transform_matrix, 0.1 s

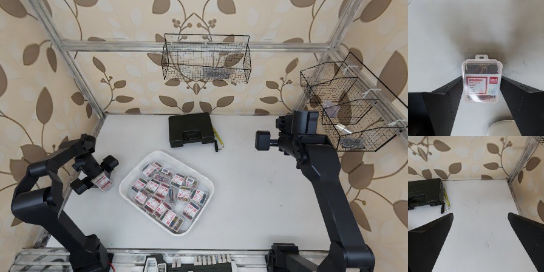R 356 -313 283, 77 -2 -64, -3 -100 0, 86. L 301 402 29, -6 3 -100, 81 -58 -7, 47. Camera -57 -56 791, 64 1 -77, 1 -100 0
right matrix: 0.642 -0.028 0.766 0.356 -0.018 -1.000 -0.022 -0.313 0.766 0.001 -0.642 0.283; gripper: 0.086
left matrix: 0.578 0.814 -0.064 0.301 0.816 -0.577 0.030 0.402 -0.012 -0.069 -0.998 0.029; gripper: 0.047

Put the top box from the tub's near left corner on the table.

right matrix: 0.641 -0.027 0.767 0.356 -0.017 -1.000 -0.021 -0.313 0.767 0.000 -0.641 0.283
left matrix: 0.572 0.818 -0.063 0.301 0.820 -0.571 0.032 0.402 -0.010 -0.070 -0.998 0.024; gripper: 0.040
